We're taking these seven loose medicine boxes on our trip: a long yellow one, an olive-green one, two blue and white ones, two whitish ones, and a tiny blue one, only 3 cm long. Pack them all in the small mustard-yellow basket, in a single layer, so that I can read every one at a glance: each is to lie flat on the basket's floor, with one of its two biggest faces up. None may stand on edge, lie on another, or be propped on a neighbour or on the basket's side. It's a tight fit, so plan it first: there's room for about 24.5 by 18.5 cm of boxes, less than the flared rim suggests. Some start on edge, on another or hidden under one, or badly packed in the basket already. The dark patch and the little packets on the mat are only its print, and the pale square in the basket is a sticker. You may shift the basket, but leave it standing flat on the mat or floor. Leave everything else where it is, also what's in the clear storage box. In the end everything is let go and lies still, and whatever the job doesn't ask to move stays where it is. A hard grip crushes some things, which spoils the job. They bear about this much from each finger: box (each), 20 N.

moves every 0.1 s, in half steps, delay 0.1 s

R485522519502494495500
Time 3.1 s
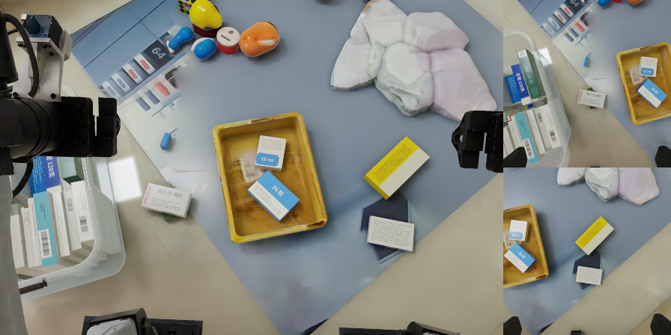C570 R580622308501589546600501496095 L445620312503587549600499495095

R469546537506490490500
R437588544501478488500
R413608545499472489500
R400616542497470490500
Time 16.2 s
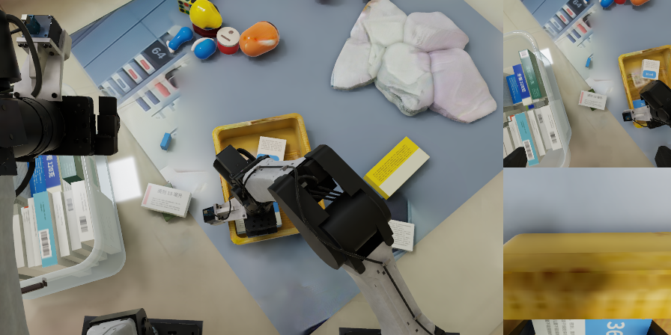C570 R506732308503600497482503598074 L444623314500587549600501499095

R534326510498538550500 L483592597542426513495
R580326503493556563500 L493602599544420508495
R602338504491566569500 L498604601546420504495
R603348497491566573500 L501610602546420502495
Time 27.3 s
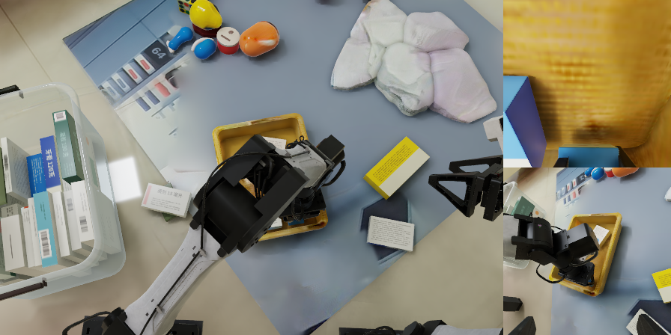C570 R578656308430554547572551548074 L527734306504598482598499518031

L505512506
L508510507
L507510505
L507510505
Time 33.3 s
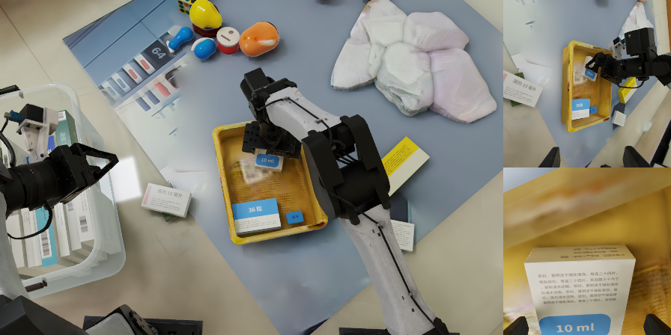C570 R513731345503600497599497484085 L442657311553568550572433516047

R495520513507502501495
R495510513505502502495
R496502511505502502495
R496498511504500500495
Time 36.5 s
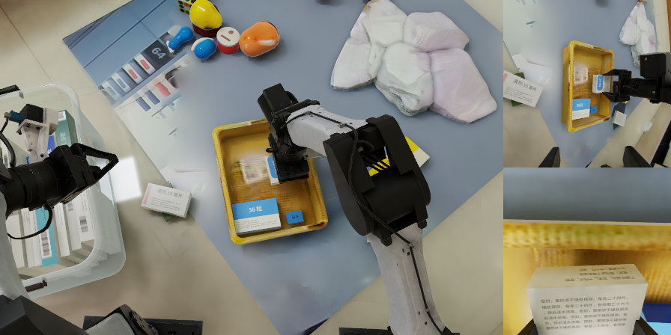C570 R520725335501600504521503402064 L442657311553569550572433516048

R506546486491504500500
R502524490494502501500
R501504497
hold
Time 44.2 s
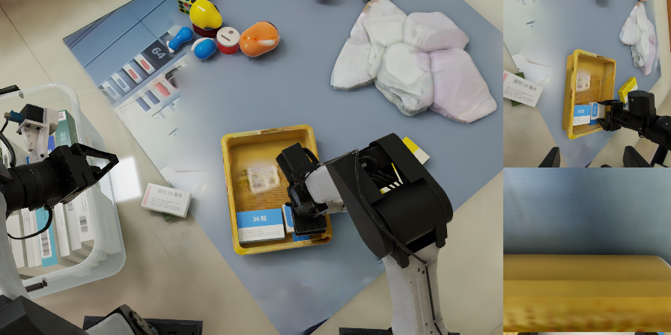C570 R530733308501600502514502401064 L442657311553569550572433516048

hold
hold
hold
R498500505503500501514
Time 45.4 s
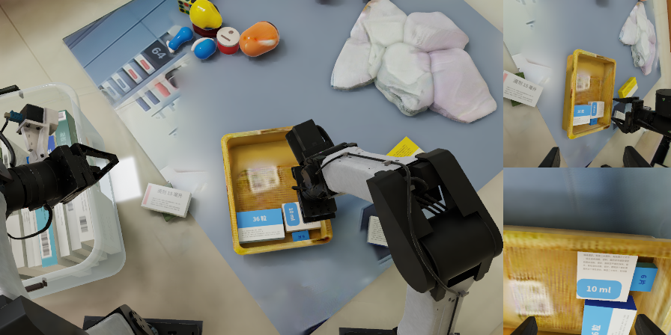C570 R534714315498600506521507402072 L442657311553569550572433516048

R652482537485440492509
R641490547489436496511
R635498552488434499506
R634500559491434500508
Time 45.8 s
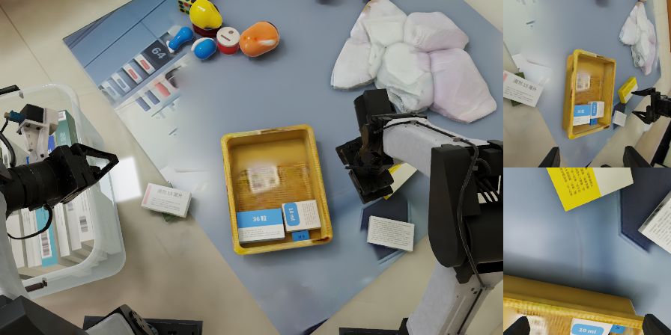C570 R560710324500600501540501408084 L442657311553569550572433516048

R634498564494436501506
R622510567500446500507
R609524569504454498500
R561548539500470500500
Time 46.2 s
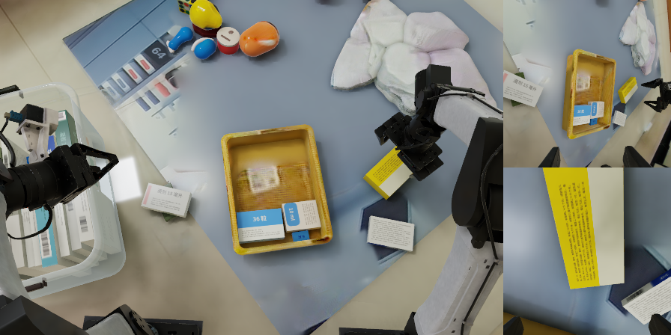C570 R583712337501600501560501420093 L442657311553569550572433516048

R520566510496482502500
R496548493496490502500
R489524501500494500500
R491504504
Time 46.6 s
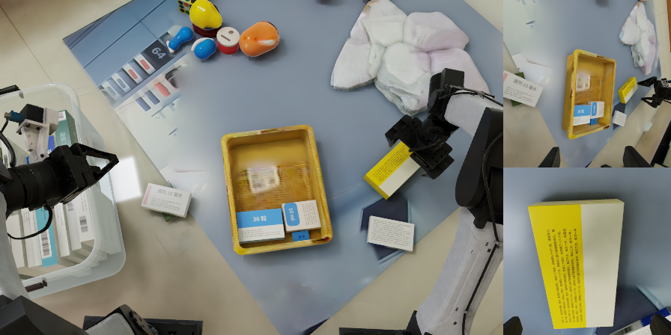C570 R590720339500600499566499425094 L442657311553569550572433516048

R491500504
R490500503
R490500503
R491500500
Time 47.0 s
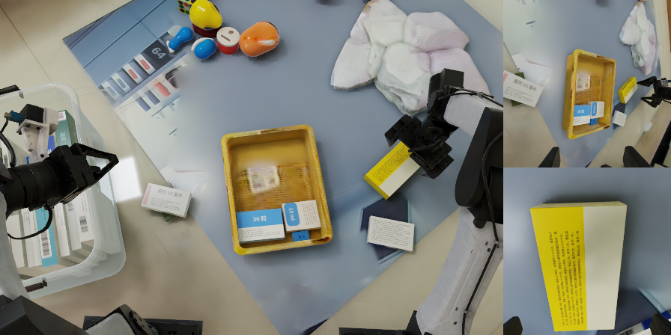C570 R590721340500600500567500425094 L442657311553569550572433516048

R493500499
hold
R501496502
R502496504
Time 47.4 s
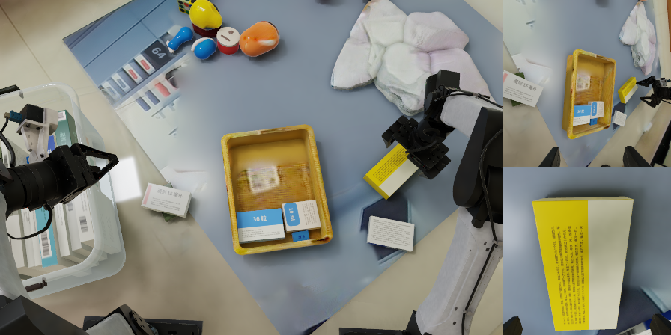C570 R589721339500600500567500426094 L442657311553569550572433516048

R501496502
R501496502
R501496502
R501496502
R501496502
R501496502
R501496502
R501496502
R501496502
R501496502
R501496502
R501496502
R501496502
R501496502
R502510504
R503526505
R504536507
R502546504
R499556494
R499564485492500502500
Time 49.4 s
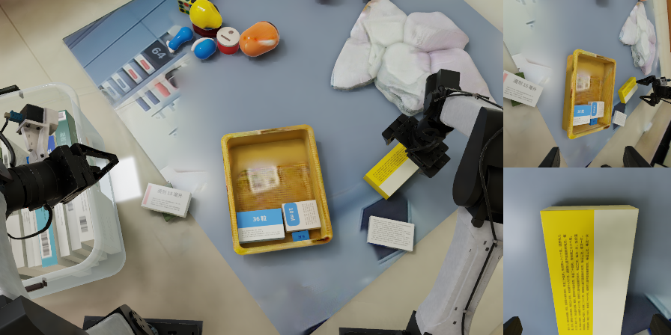C570 R589722341501600502567501426094 L442657311553569550572433516048

R498556483492500502500
R498546483492500502500
R497536486494500501500
R497532486494500501500
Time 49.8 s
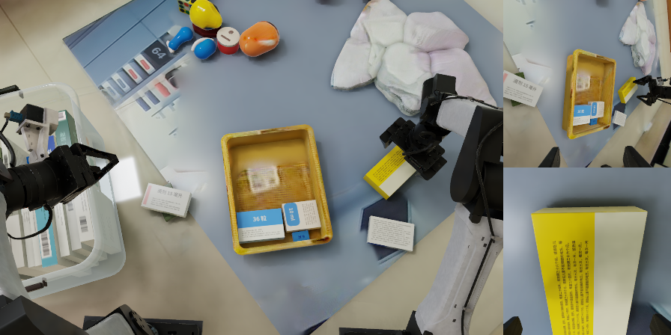C570 R589726341501600502567501426094 L442657311553569550572433516048

R498532483492500502500
R498532483492500502500
R499528485492500502500
R500516491
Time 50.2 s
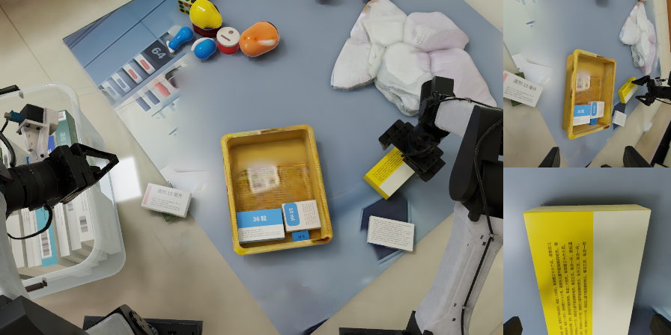C570 R589728340500600500567500426094 L442657311553569550572433516048

R501504497
R502498504
R502496504
R502496504
R502496504
R501496502
hold
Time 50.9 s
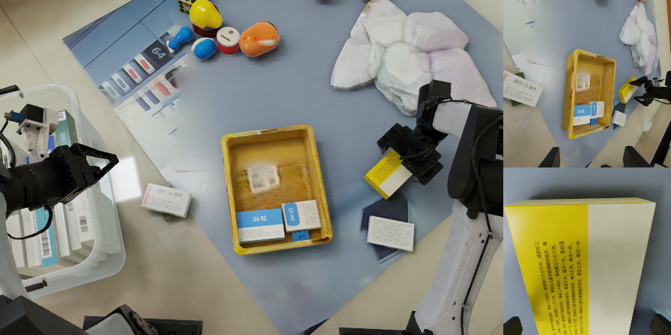C570 R589730339500600499567499426094 L442657311553569550572433516048

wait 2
R502508504502500499500
R502518508
R502526504
R502534499500500500500
R501526497500500500495
R501518497500500500495
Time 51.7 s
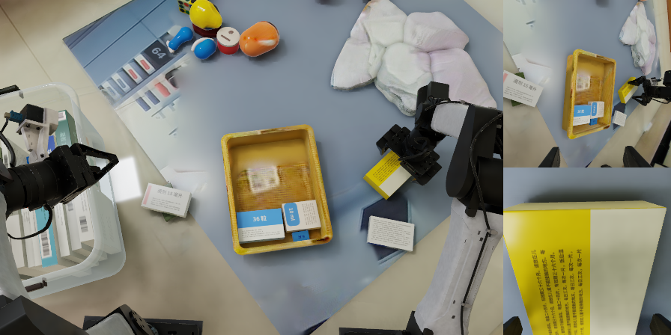C570 R589733339500600498567499426093 L442657311553569550572433516048

R501510502502500499495
R501508502502500499495
R501508502502500499495
R500508500502500499495
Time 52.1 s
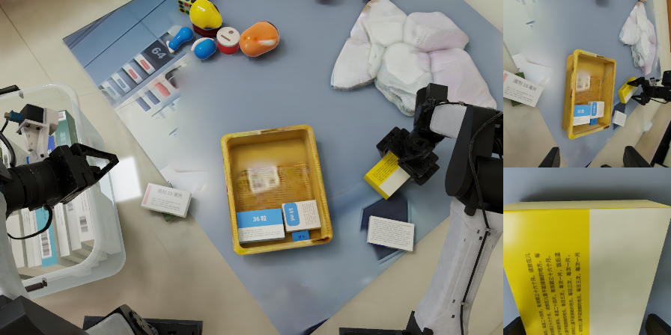C570 R589733339500600498568499426086 L442657311553569550572433516048

R500506500500500500495
R498506496499500498495
R499506494497500499495
R500504496499500498495
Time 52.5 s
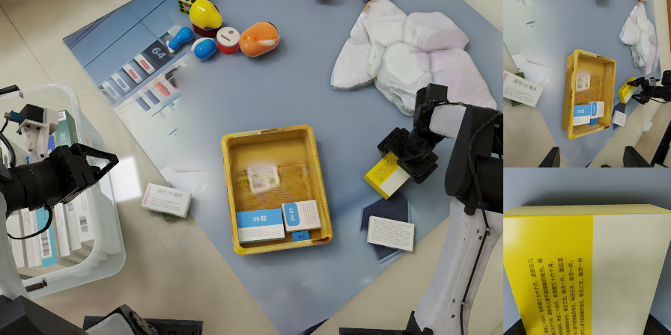C570 R589734339500600499568499426079 L442657311553569550572433516048

R502502495499500498495
R501500497499500498495
R502500495497500499495
R502500495497500499495
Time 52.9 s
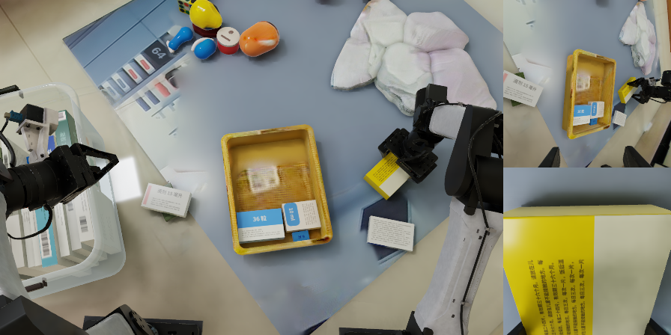C570 R589734339500600499568500426075 L442657311553569550572433516048

R502500495
R504470507504500498508
R507440519510500497500
R497388508504498498500
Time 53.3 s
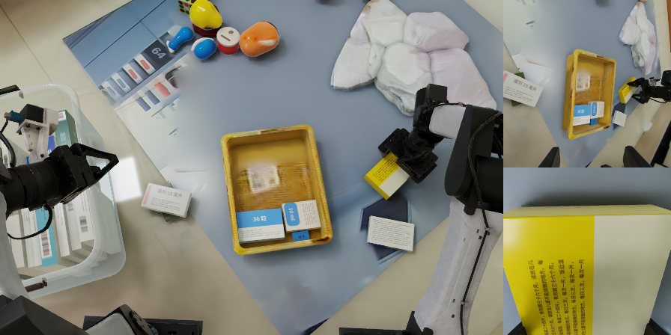C570 R589734339500600499568499426075 L442657311553569550572433516048

R487338502500498500500
R439338503503472501500
R389366501501448502500
R341420498501430502500
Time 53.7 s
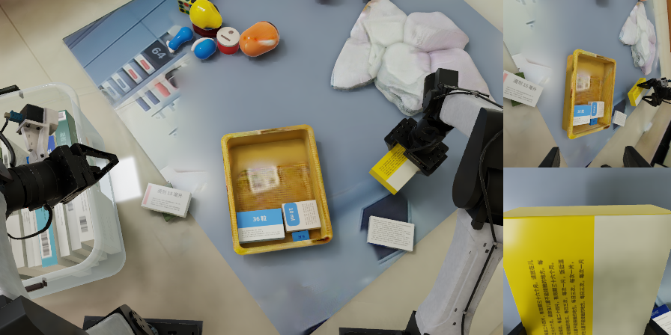C570 R586717339501600499571499430075 L442657311553569550572433516048

R319462486497422504500
R324478481497424504500
R335474489500426504500
R338470501503428505500
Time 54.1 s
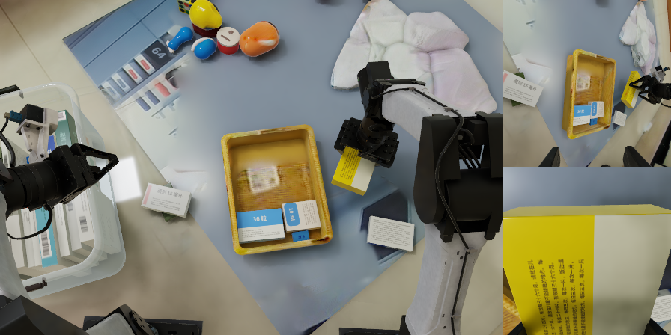C570 R558713336502600496594497465075 L442657311553569550572433516048

R334470507505426506500
R344486518508434507500
R358508514506444508500
R411534510504466507500
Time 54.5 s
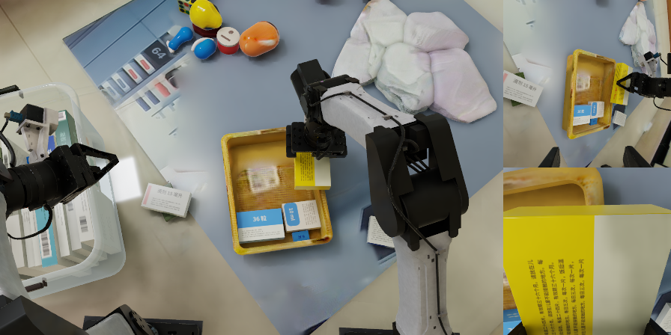C570 R531711337502600500600498502075 L442657311553569550572433516048

R455546513505484506500
R481546516505496506500
R490548520506500508500
R495550509503500505500
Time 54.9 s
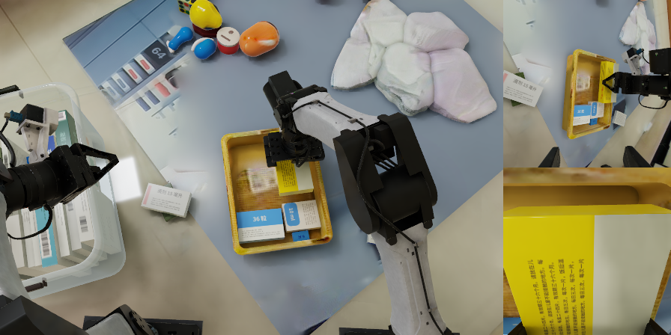C570 R524719336501600500599499513075 L442657311553569550572433516048

R500554500497500504500
R498534501
R496516506
R493498512504500507500
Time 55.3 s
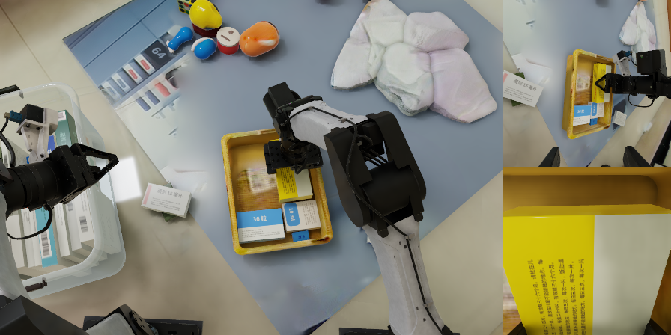C570 R524727335503600497599498514075 L442657311553569550572433516048

R492492515505500506500
R493492512504500507500
R494492510503500505500
R495492507503500505500
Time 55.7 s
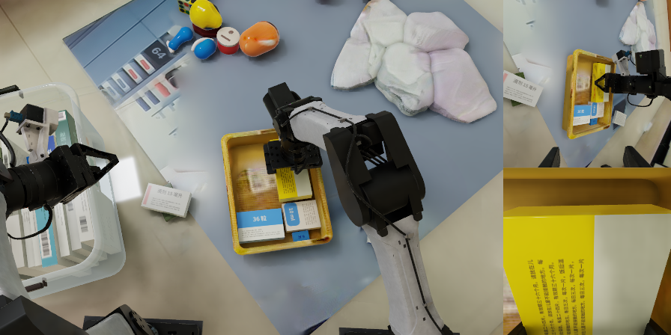C570 R524728335502600498599498514075 L442657311553569550572433516048

R495492507
R494492505
R495492504
R495492503
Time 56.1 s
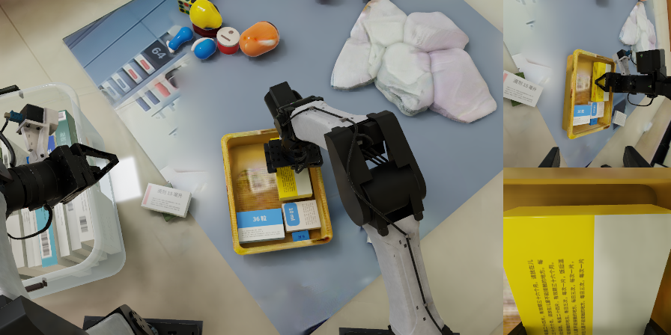C570 R524728336501600499599499514075 L442657311553569550572433516048

R497492504
R497492504
R497492504
R499492503
R499492503
R499492503
R499494503
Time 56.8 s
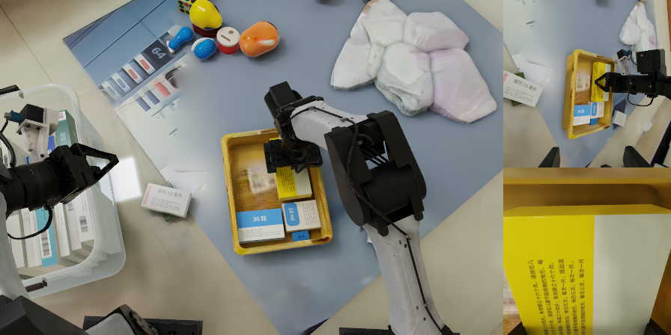C570 R524728336501600499599499514075 L442657311553569550572433516048

R498496501
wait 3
R497500504501502502500
R494500505
R495508507
R495516507
R495524509
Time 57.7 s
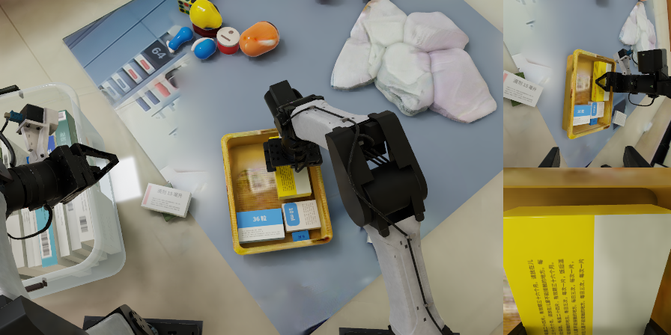C570 R524727337500600500599500514075 L442657311553569550572433516048

R495532509503502501500
R500542500
R504552489497502499500
R507552483495502498500
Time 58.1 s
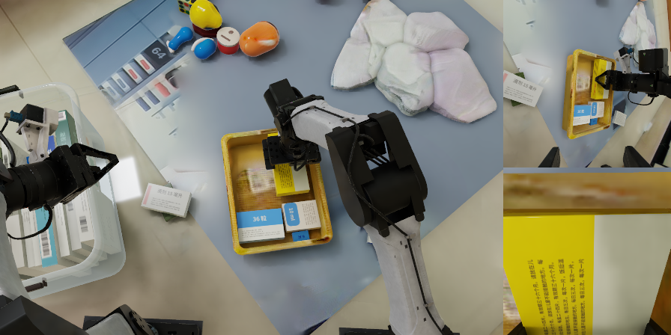C570 R523727338499600503599501514075 L442657311553569550572433516048

R508548480492502497500
R506544481492502497500
R507540483492502497500
R506540481492502497500
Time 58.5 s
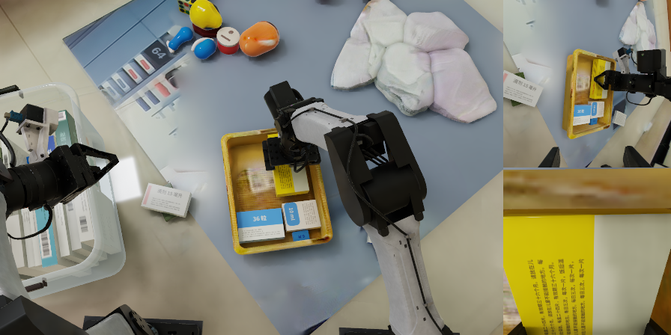C570 R523728339498600504599501514075 L442657311553569550572433516048

R506540481492502497500
R507534483492502497500
R504520489
R501504497
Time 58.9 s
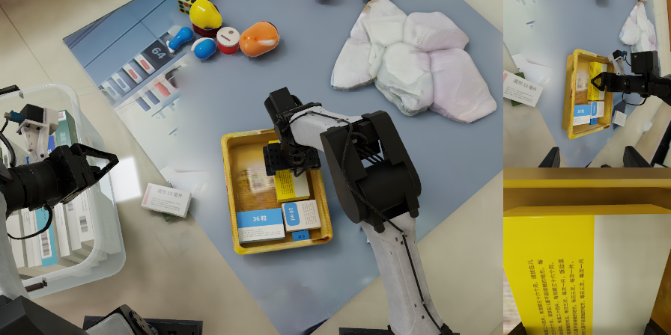C570 R523733336499600501599501514075 L442657311553569550572433516048

hold
hold
R505500497498502496514
R509500496497502495507
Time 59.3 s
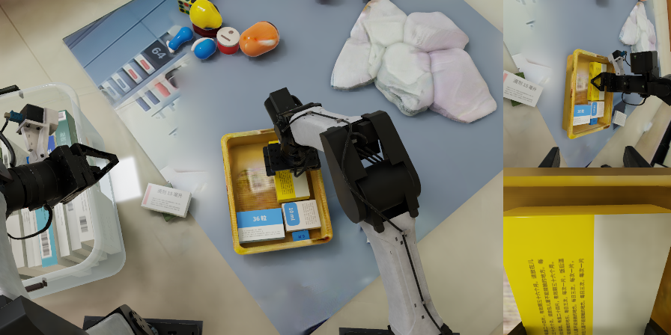C570 R523733336499600500599500513078 L442657311553569550572433516048

R515492495500504478500
R519484493502504459500
R514476497506502444500
R510470497509498431500
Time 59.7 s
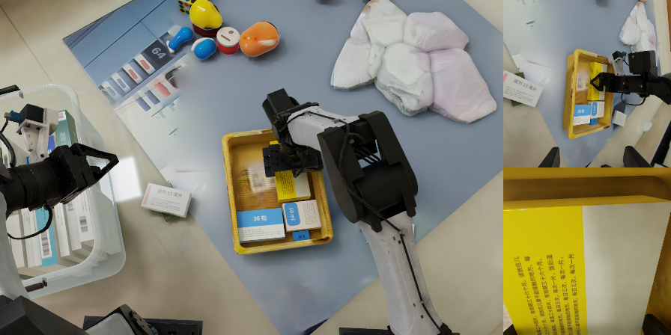C570 R525733336508600499599492511083 L442657311553569550572433516048

R503472496509496436500
R505474497509496440500
R521480501507498459500
R530484507506500475500
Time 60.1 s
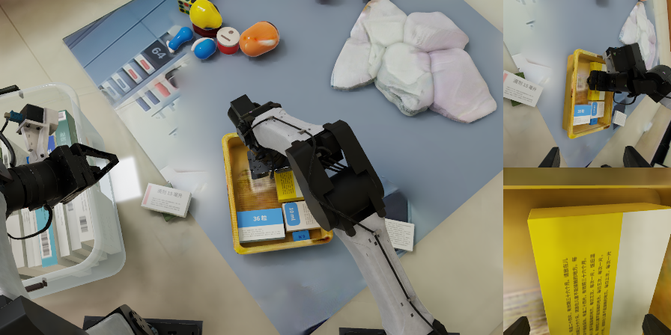C570 R521732336532595504594467513083 L442657311553569550572433516048

R538484506504500485495
R540488509504498489495
R544488508502498490495
R539482512505498491495
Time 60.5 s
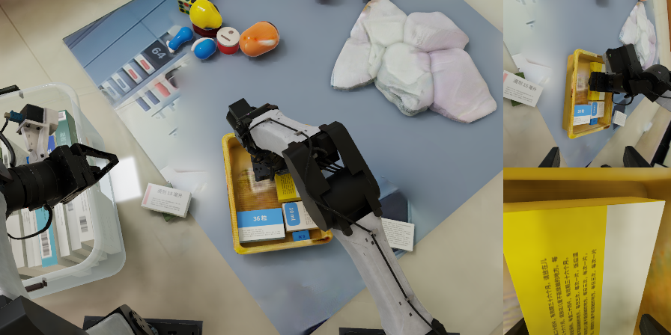C570 R524733335538593504592462512078 L442657311553569550572433516048

R527476514505496493495
R521474512505496493500
R511466514506496495500
R505460520509496496500
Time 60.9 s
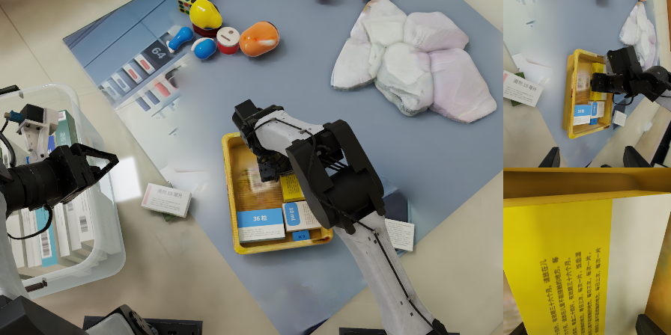C570 R527733335538592503592462511073 L442657311553569550572433516048

R508430516505494493500
R510402511503490492500
R520370510503470501500
R530352512505452511500
R565380493503424521500
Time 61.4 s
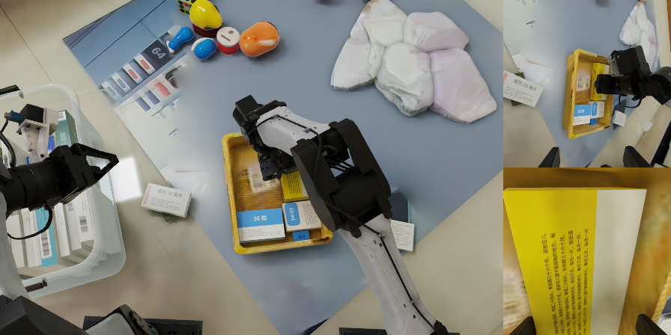C570 R528725334538593504591462517073 L442657311553569550572433516048

R591422480502404526500
R611460450493392526505
R612476443488386526505
R606476439488382526506
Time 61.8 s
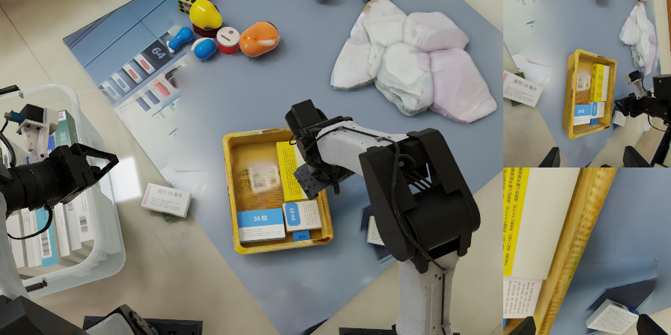C570 R548715321524597506582476552076 L442657311553569550572433516048

R604472436489380528500
R609474440492378529505
R614480442493376528500
R600504467502400517500
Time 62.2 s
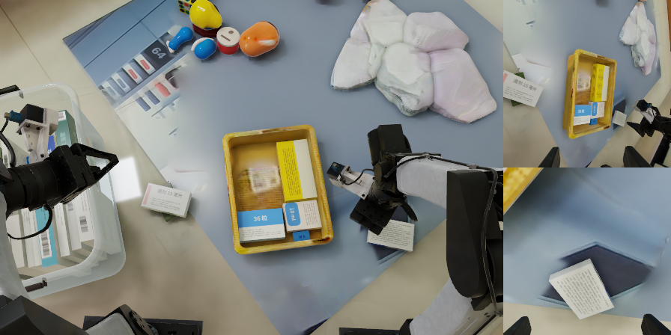C570 R570713307508600502552494585082 L442657311553569550572433516048

R584528481508424507500
R543548483504450505500
R509564478495470504500
R492546484495480504500
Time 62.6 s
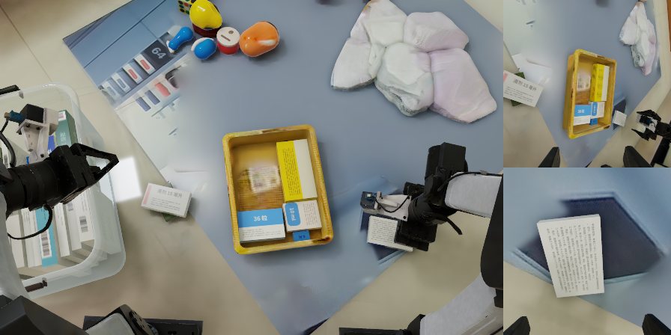C570 R585719301502600501527498596083 L442657311553569550572433516048

R491520495499488503500
R495498509505490502500
R495494509505492502500
R495494504503494501500
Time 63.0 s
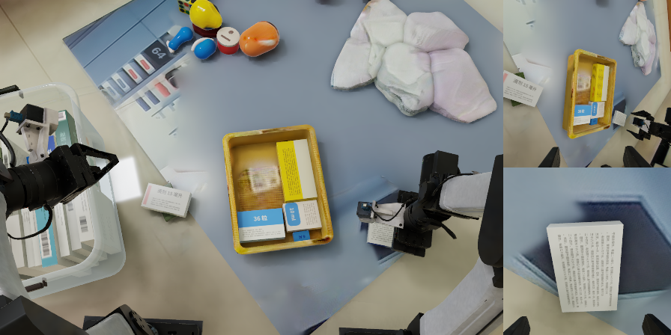C570 R584724299501600499523501597083 L442657311553569550572433516048

R495494503501494502500
R496494500
R496494502
R496494502
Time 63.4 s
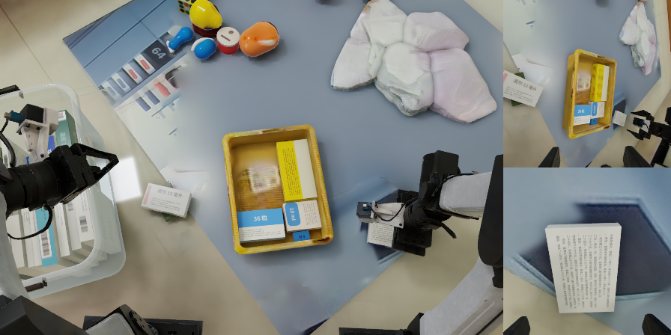C570 R584724299500600500522500598083 L442657311553569550572433516048

R498494501
R498494501
R499496503
hold
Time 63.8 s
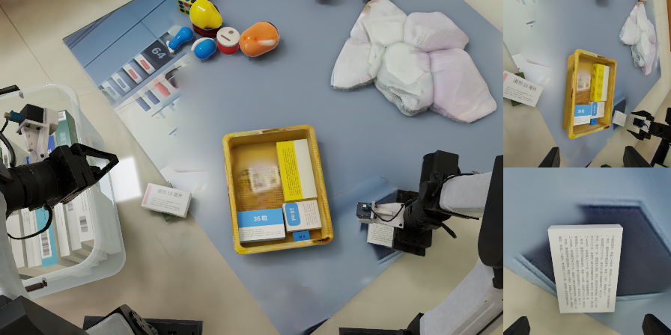C570 R584723299500600499521501598083 L442657311553569550572433516048

hold
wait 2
R501520515506500499500
R502542528512500501500
R502556521509500500500
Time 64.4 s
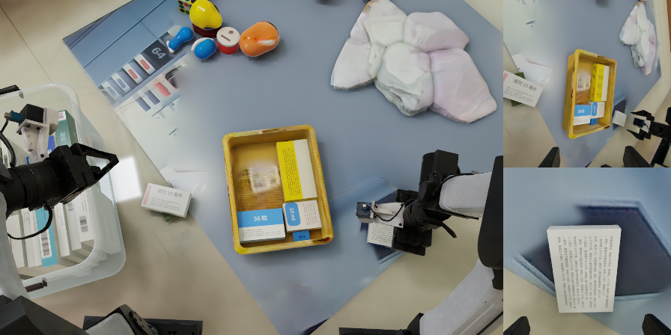C570 R584724300500600501520499598083 L442657311553569550572433516048

R500562509
R501552506
R502544508
R501542497500500500500
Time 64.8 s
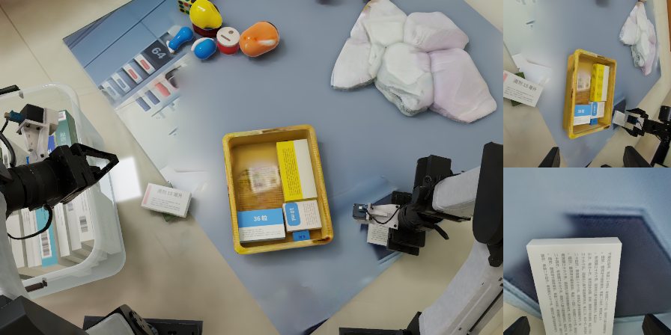C570 R583731301500600502520498598083 L442657311553569550572433516048

R497544486496500502500
R497534486495500503495
R498524492496500502495
R501514497500500500495
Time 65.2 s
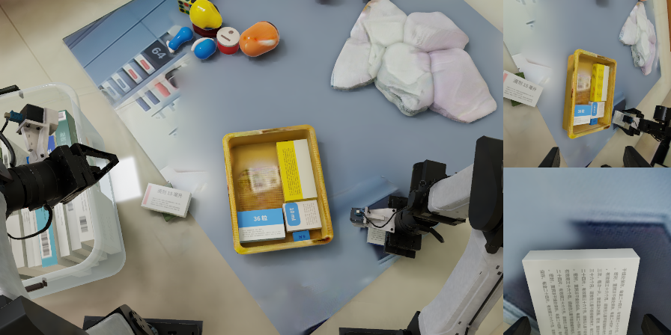C570 R583736300499600501520499598080 L442657311553569550572433516048

R502512499500500500495
R501512497500500500495
R500514496498500501495
R499512494498500501495
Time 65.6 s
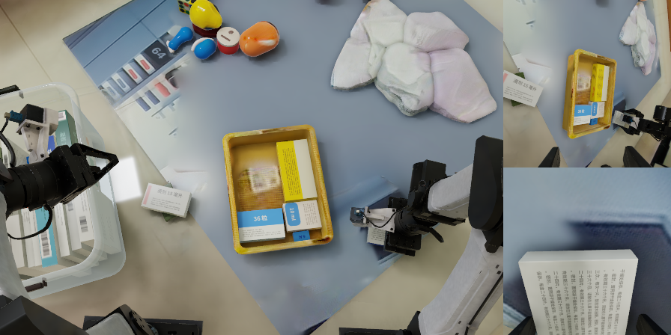C570 R583736300499600501520499598073 L442657311553569550572433516048

R500508496498500501495
R502502499500500500495
R501500502500500500495
R500500500500500500495
